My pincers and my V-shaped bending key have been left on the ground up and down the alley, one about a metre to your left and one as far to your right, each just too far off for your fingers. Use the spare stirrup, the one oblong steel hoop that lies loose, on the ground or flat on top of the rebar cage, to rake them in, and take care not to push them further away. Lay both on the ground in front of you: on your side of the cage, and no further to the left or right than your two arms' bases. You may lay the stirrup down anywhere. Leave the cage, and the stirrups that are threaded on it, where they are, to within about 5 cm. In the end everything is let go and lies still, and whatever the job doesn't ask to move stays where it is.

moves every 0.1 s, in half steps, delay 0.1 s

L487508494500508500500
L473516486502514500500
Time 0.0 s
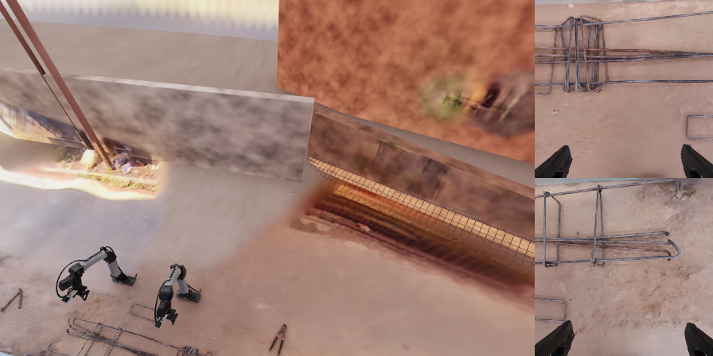C545 R151994424490588454403502523093 L322994384488588455404500526093

L437542472504536497491
L400566459504554497491
L376582459504566497489
L368582462500568498494
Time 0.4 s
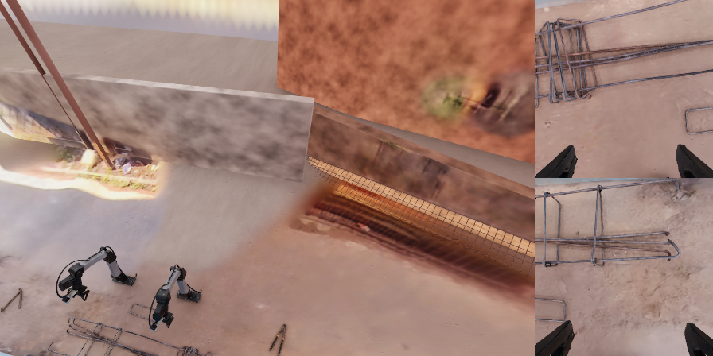C545 R151994424490588454403502523093 L312999381482590461410500543084

L366576475496568501491
L366574485494568503493
L366578499494568503490
L366580509496568503494
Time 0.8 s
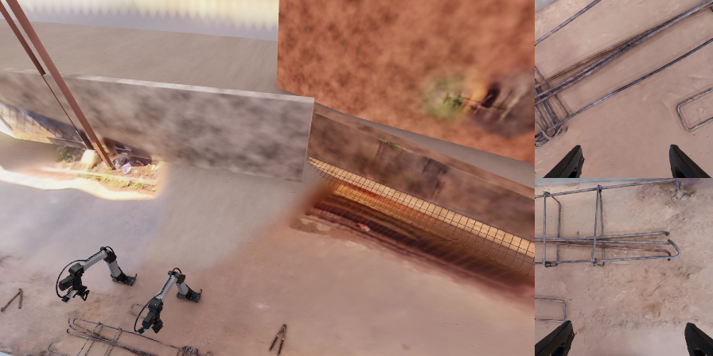C545 R151994424490588454403502523093 L292999379472592472430500572072

L368582525497568505491
L372582535497568505494
L378584550497566507491
L382584559497566507493
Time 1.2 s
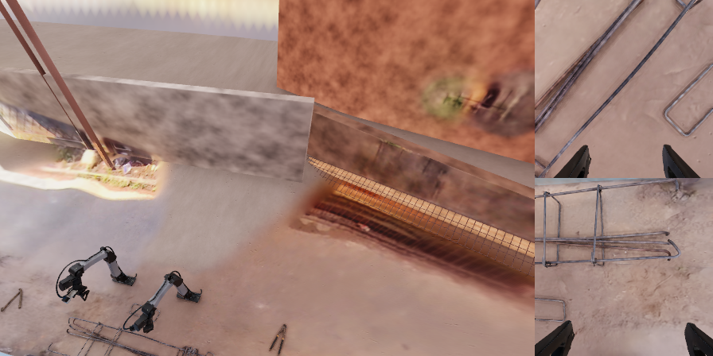C545 R151994424490588454403502523093 L273999385466593484459500591061

L390584572499566508490
L395584579499566508494
L405584590499566508491
L412584597501566508494
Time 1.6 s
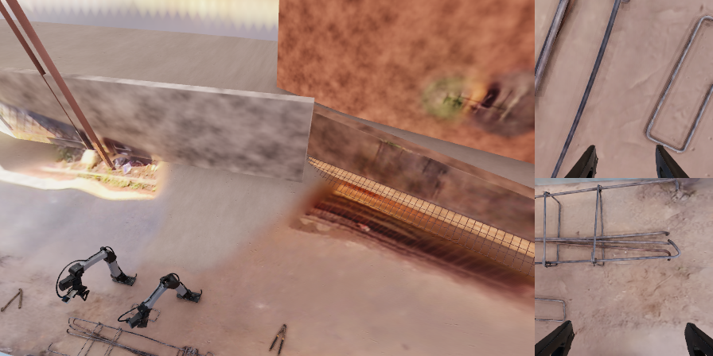C545 R151994424490588454403502523093 L258999397463593497491499600049

L429572590501558508493
L442560580501550508500
L460542557501536508500
L472528541501526508500
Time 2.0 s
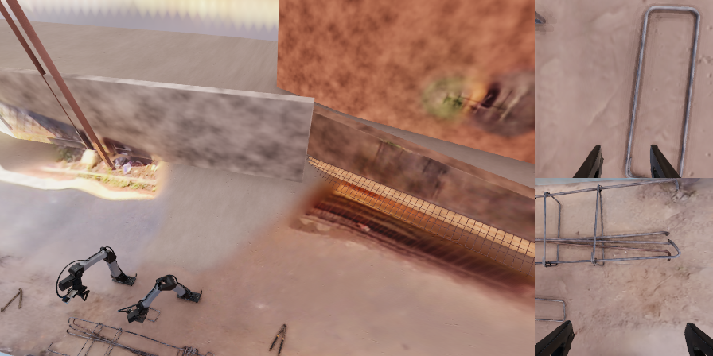C545 R151994424490588454403502523093 L248999411463593508520499598042

L484516525503516508500
L491510518505510505500
L492508515507506503500
L494508515506506501500
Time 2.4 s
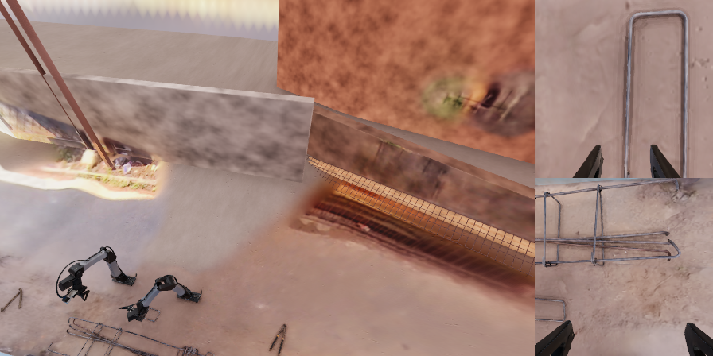C545 R151994424490588454403502523093 L246999413462592509527501596042

L496508515506504501500
L496508515506504501500
L498506512506504501500
L500506510
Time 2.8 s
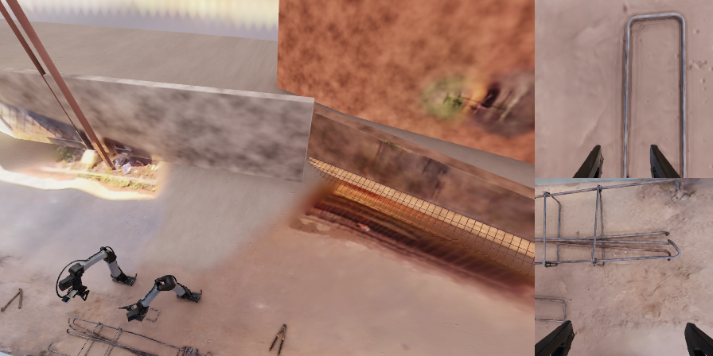C545 R151994424490588454403502523093 L245999414461592511528500596042

L501504506
L503502504
hold
hold
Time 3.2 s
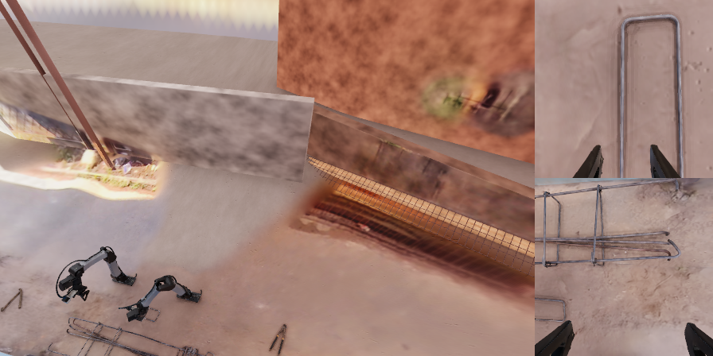C545 R151994424490588454403502523093 L245999415461591513529499596042

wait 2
L506504497
L509508494
L511508492
L508508489
L508508487498502502500
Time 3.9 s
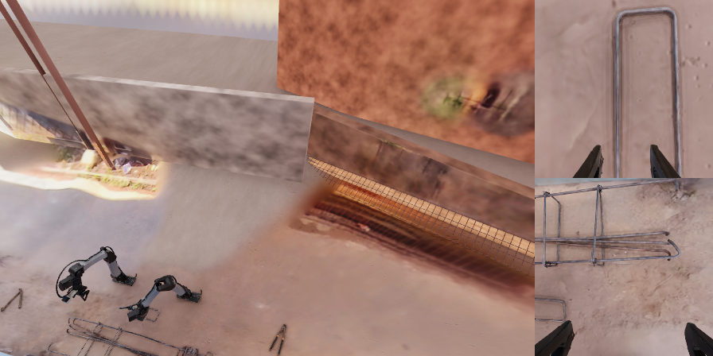C545 R151994424490588454403502523093 L246999416462592514530498595042

L508508485
L510512486
L508514487
L508514487
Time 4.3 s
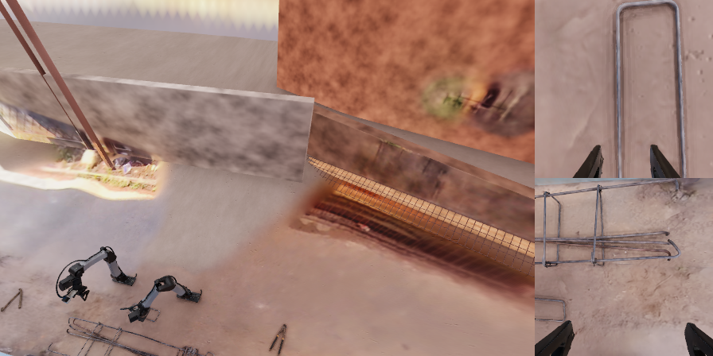C545 R151994424490588454403502523093 L248999415462591514531498595042

L506514487
L504514489
L504514489
L503516491
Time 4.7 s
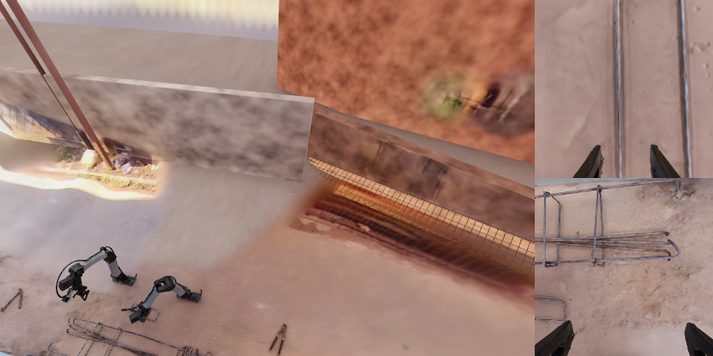C545 R151994424490588454403502523093 L249999415462591514531498595042

L503516491
L501514492
L501516492
L498516490
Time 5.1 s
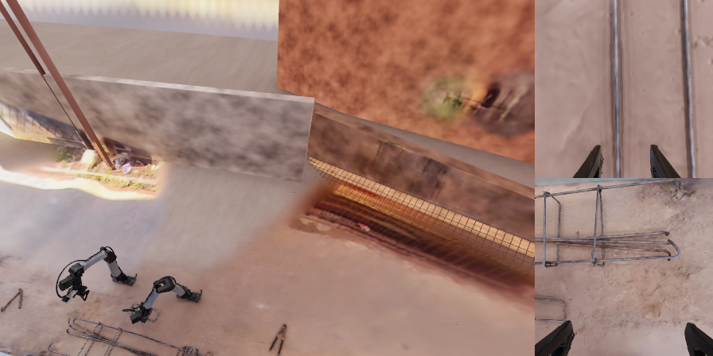C545 R151994424490588454403502523093 L249999415462592514531498595042

L498516490
L498516490
L498516490
L498514490
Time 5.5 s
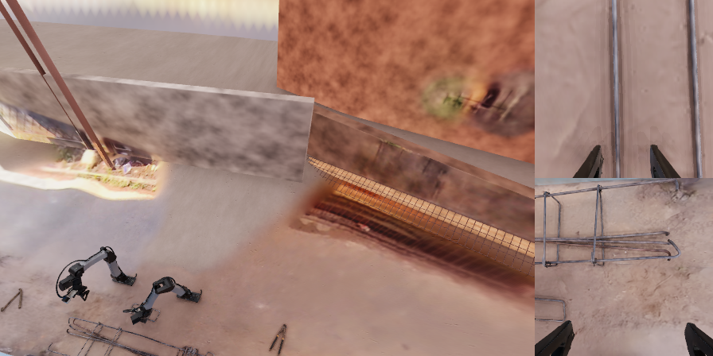C545 R151994424490588454403502523093 L249999415462592514531498595041

L498516490
L498516490
L498516490
L498516490
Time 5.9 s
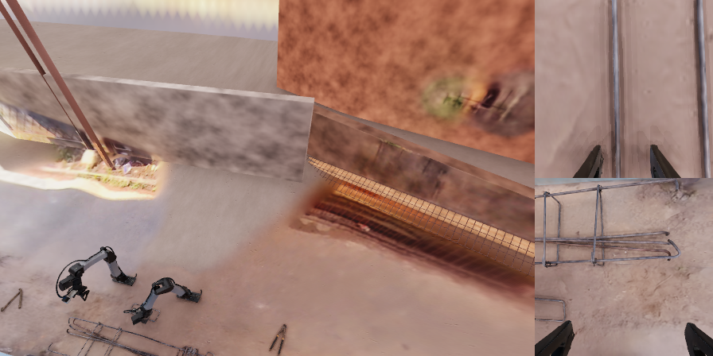C545 R151994424490588454403502523093 L249999415462591514531498595042

L498518490
L498516490
L501518492
L503522493
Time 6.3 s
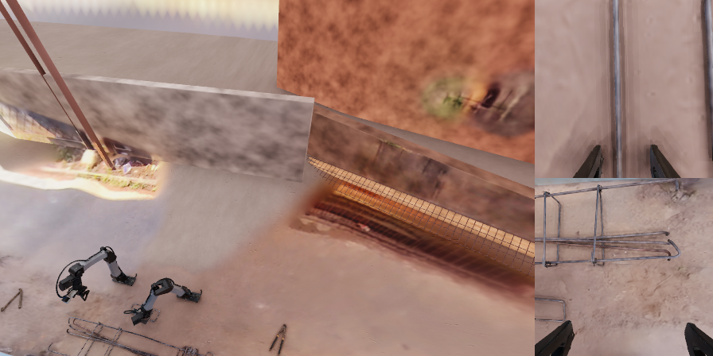C545 R151994424490588454403502523093 L249999414461591514531499595041

L507526493
L500500500500500500500
L500500500500500500500
hold
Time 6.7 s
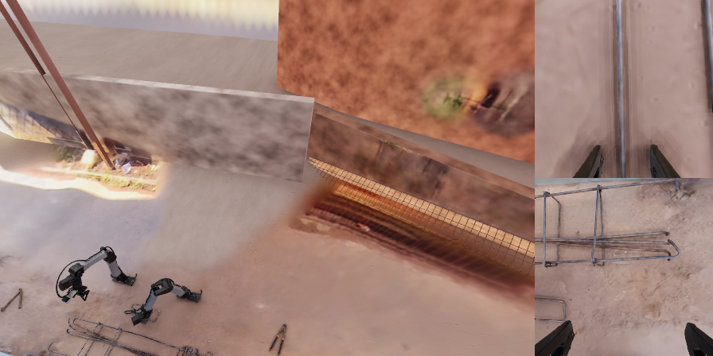C545 R151994424490588454403502523093 L247999414459590514532499595041

L504502497
L503502495500498498460
L503502495500498498460
L503502495500498498480
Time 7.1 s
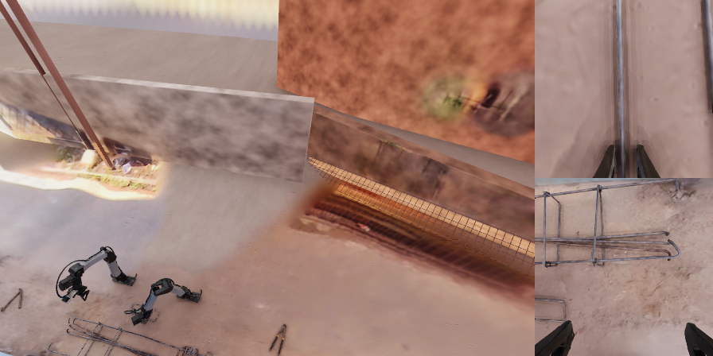C545 R151994424490588454403502523093 L247999414458590515532499595012

L506502497
L506502497
L504502497
L504502497
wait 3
R502502489495502497500 L502490500
R503504481491504493500 L502480500
R511508456481510485500 L502448498
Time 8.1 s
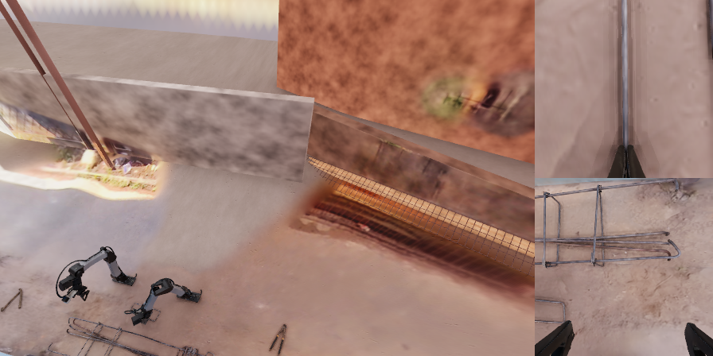C545 R150994424490588454403502524093 L247999414459590515532499595004

R518510434470514474500 L499414496
R526506419460516468500 L498392490
R531496414454516465500 L492378487497500505497
R535484413452516463500 L497378480499500506497
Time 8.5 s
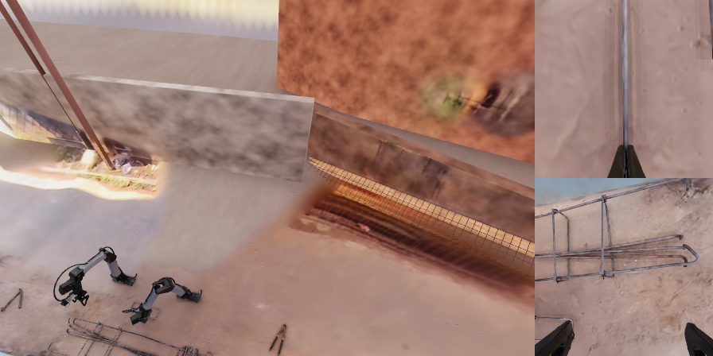C545 R152999416497585448406515530093 L249999415463591516531496595004

R537476415449514461500 L508384474502498502497
R540474421451512459500 L517380469
R543474426453510459500 L519370469501498506497
R546470434455506459500 L512352472498500512497
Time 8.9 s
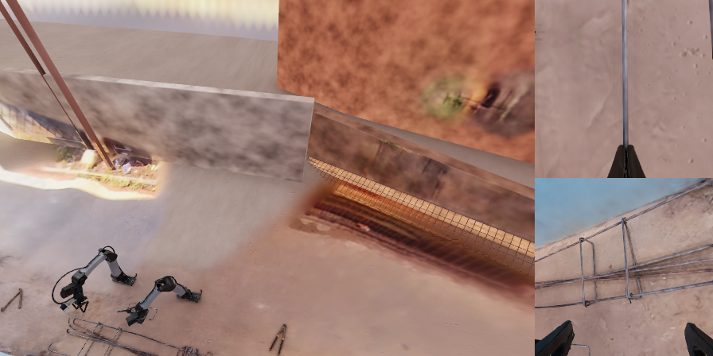C545 R157999406507575434414538534093 L250999409464592516529495596004

R549466440455504457500 L508340476496500515497
R552464447457500456500 L492348477499500516497
R555464453459498456500 L480362477500498514497
R557462461461494456500 L473402482506498511497
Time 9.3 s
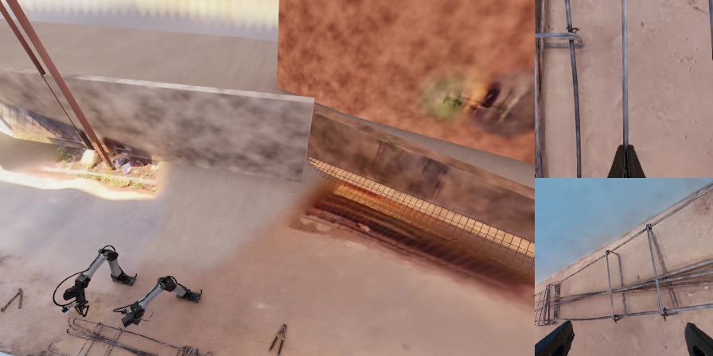C545 R164999398519562423426560531093 L250999401460591511526500597004

R557460467463492455500 L471442486509498507497
R559460476464490455500 L481474495512498502497
R562458482466488455500 L486478498511498502497
R564458492469484456500 L488472500507498507497
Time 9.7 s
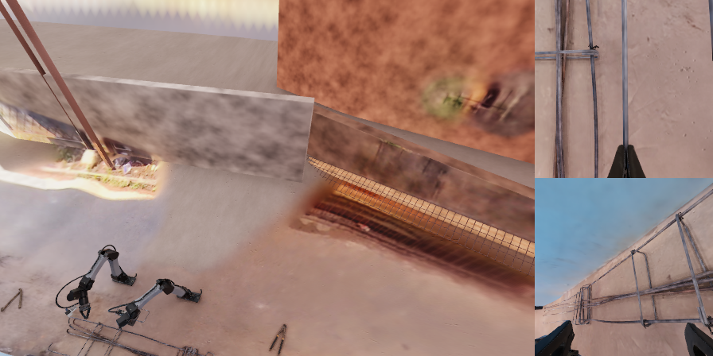C545 R171999394532547418442578523093 L246999398460591512526499597004

R564458498471482456500 L488470500504498510497
R566460508473480458500 L490472502502498510497
R567462516475478459500 L488476502502498512497
R567462524478476461500 L488474500502498512497
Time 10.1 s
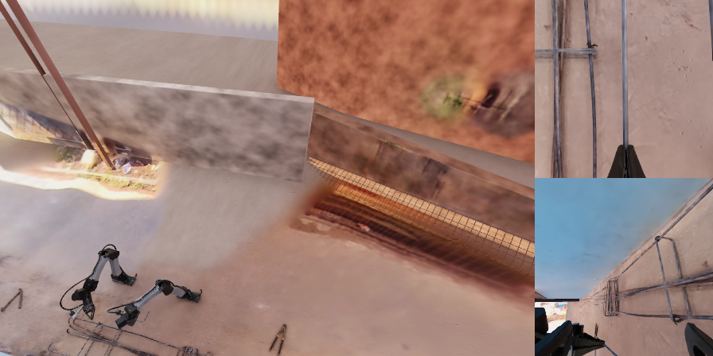C545 R180999395545533417461591515093 L246999398461591513526497597004

R568462530478474461500 L488474500502498512497
R567464540480472463500 L488476500500498510497
R566468546482470464500 L490482500499498508497
R565470554485468468500 L494488501
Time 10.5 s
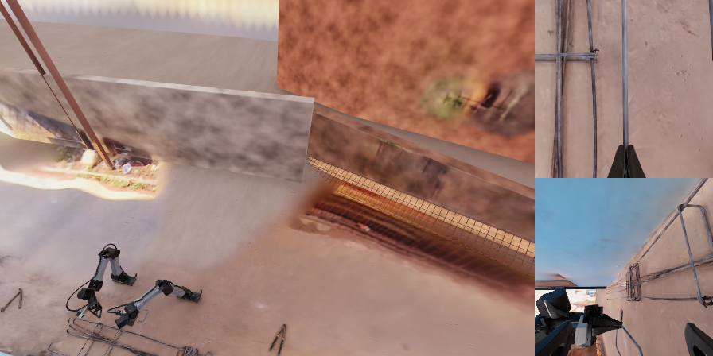C545 R189999399559520421480597509093 L245999398458590514525497597004

R564470559485466470500 L496490501
R558472558486468474500 L498492498
R549474555489470480500 L498492498
R537472543488478486500 L500492500
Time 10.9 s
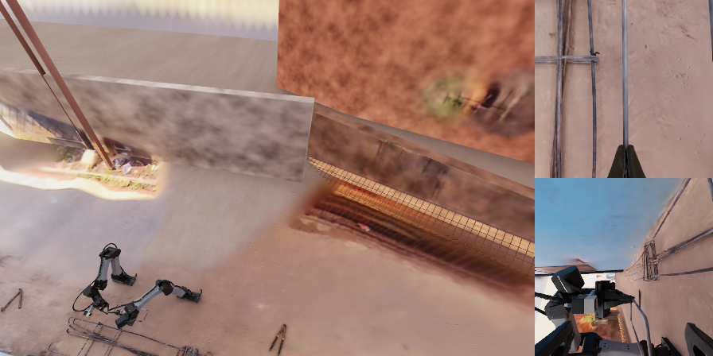C545 R198999407571509430495600507093 L245999398457589514524496597004

R527470532487482492500 L500494500
R518472522487488496500 L500494500
R512476514488492500500 L502494502
R508480511490496502500 L502494502
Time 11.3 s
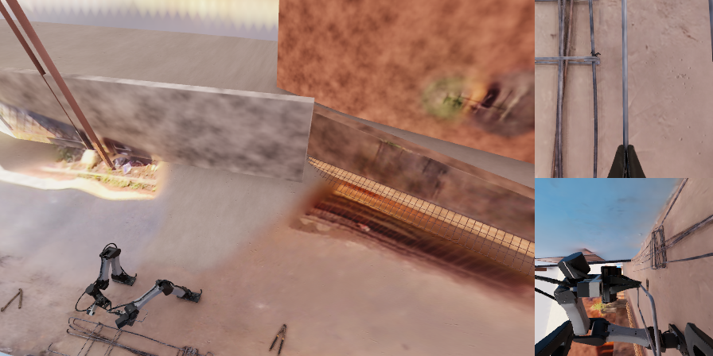C545 R201999411576503435501600506093 L245999398457589514524497597004

R507484509492496501500 L502496502
R507486509492496501500
R507488507492496501500
R505488505492498501500 L500504500
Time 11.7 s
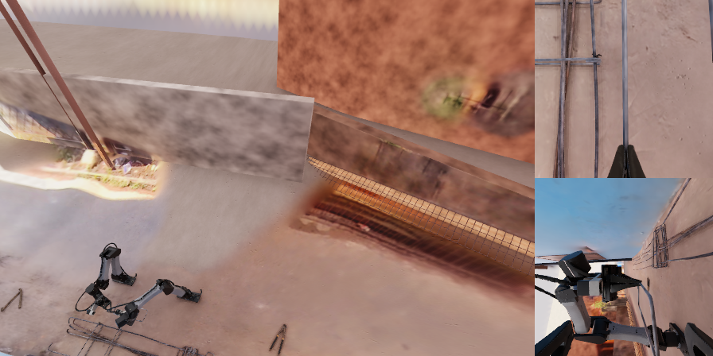C545 R201999411577502436501600504093 L245999398456589513524498597004

R503490504 L502504500
R500494502 L502504500
L502504498
L500504500
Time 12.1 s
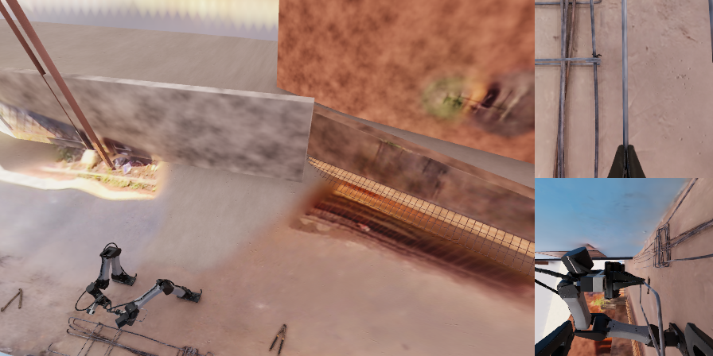C545 R202999412577501436500600501093 L245999398456589513524498597004

hold
hold
L502504498
L502504498
L502504500
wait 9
R503504495500496502500
R507506491500492502500
R519516477499480504500
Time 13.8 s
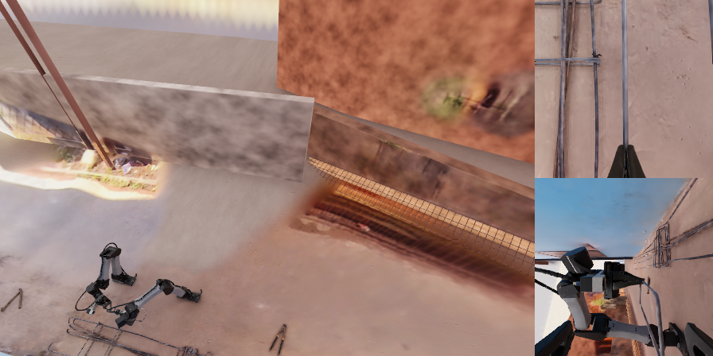C545 R202999412577501437500600502093 L245999398456589513524498597004

R529516465491470507500
R549518454483466511480
R563520451478466512480
R563504466477476510476
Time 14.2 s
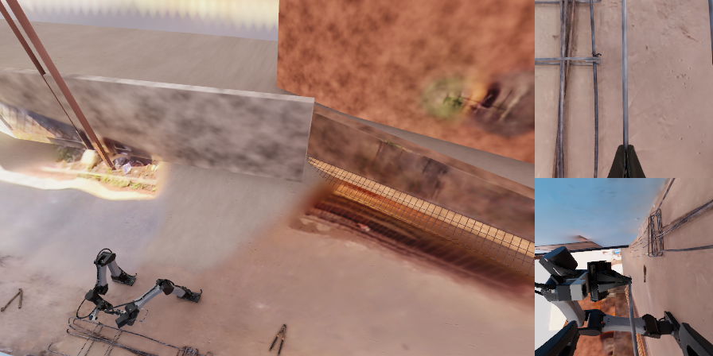C545 R207999406585505448499600508079 L245999398456589513524498597004

R551490478477484506487
R534476484479494505485
R525474480480500503492
R515478479486504502493
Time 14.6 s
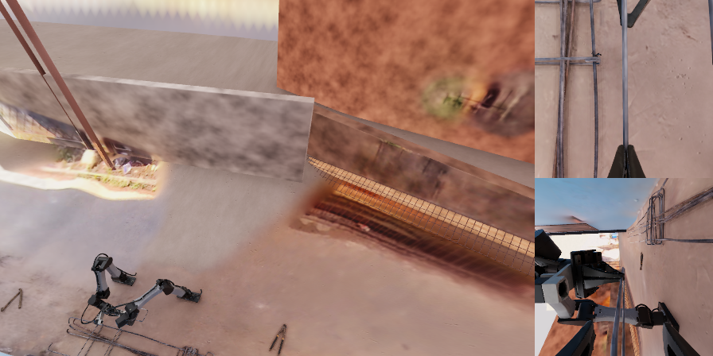C545 R216999405590504457497600503055 L245999398456589513524498597004

R509482480488504502500
R503482481490504502483
R499484484490504502485
R499484484492504501492
